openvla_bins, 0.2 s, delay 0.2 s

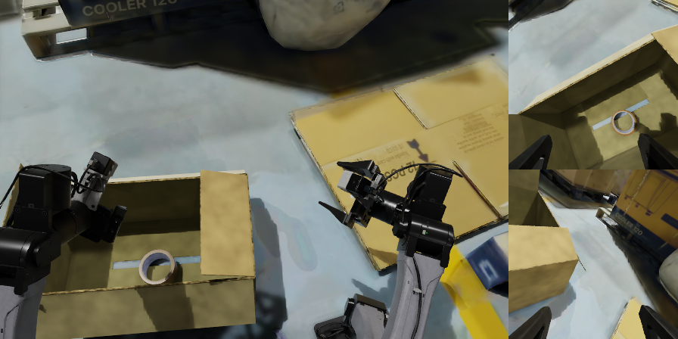R 163 32 785, -78 -35 52, 45 -89 9, 87. L -295 64 743, 8 -18 98, 91 41 0, 84. Camera 1061, 0 -52 -85

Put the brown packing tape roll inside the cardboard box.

128 128 128 128 128 128 245 128 129 128 127 128 128 235
